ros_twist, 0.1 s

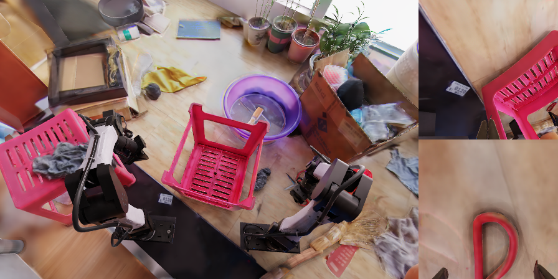R 194 -410 39, -18 -18 -97, -64 77 -3, 74. L 260 272 200, 4 -38 -92, 61 -72 32, 0. Camera -25 16 1001, 43 1 -90, 7 -100 2

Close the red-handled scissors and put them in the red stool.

right_twist: {linear: {x: -0.003, y: 0.000, z: -0.025}, angular: {x: 0.00, y: 0.00, z: 0.00}}
right_gripper: {position: 0.075}
left_twist: {linear: {x: 0.000, y: 0.000, z: 0.000}, angular: {x: 0.00, y: 0.00, z: 0.00}}
left_gripper: {position: 0.000}
